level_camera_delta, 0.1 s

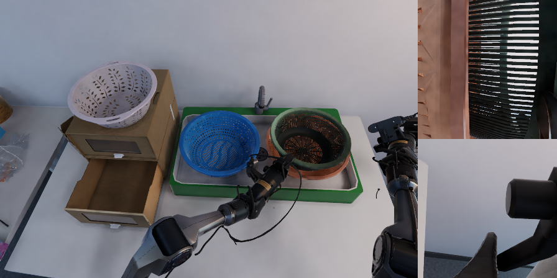R 555 632 481, 58 37 72, 67 -72 -17, 67. L 215 701 442, 69 3 73, 3 -100 1, 7. Camera 889, -5 79 61, 100 6 0

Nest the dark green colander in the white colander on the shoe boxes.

R503502496499502501499 L499493500502500498493
